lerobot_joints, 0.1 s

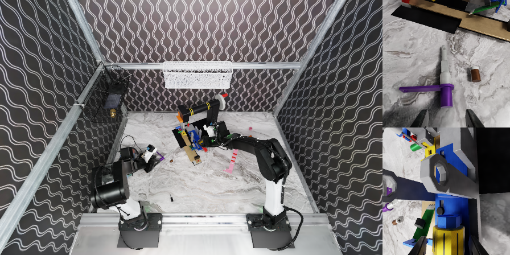R joints 28 117 75 -7 -25 22, 419 -1 74, 33 66 -68, 38 -75 -54, 45. L joints 18 91 31 0 49 47, 317 273 51, 55 -61 -57, -70 -71 8, 40. Camera -125 62 900, 63 0 -78, 0 -100 0
{"right_j1.pos": 28.1, "right_j2.pos": 117.3, "right_j3.pos": 75.4, "right_j4.pos": -6.8, "right_j5.pos": -24.8, "right_j6.pos": 21.7, "right_grip.pos": 48, "left_j1.pos": 17.6, "left_j2.pos": 90.7, "left_j3.pos": 30.7, "left_j4.pos": 0.5, "left_j5.pos": 48.8, "left_j6.pos": 46.6, "left_grip.pos": 43}

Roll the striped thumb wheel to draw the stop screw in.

{"right_j1.pos": 29.0, "right_j2.pos": 118.0, "right_j3.pos": 75.6, "right_j4.pos": -4.8, "right_j5.pos": -22.7, "right_j6.pos": 22.3, "right_grip.pos": 47, "left_j1.pos": 17.6, "left_j2.pos": 90.7, "left_j3.pos": 30.7, "left_j4.pos": 0.5, "left_j5.pos": 48.8, "left_j6.pos": 46.6, "left_grip.pos": 42}
